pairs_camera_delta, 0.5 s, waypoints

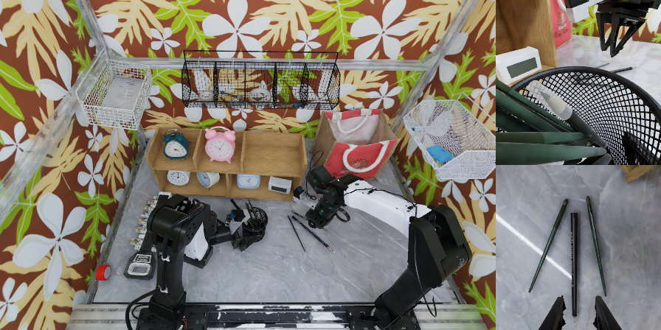R 230 196 883, -11 56 82, 71 -53 46, 30. L 21 214 895, 92 -14 37, 35 71 -60, 83. Camera 872, 1 -64 -77

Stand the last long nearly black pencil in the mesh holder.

R: position x=-7 y=+11 z=+8 rotation rx=-5.9 ry=+5.1 rz=-2.9 grip=+1 | L: position x=+0 y=+0 z=+0 grip=-6
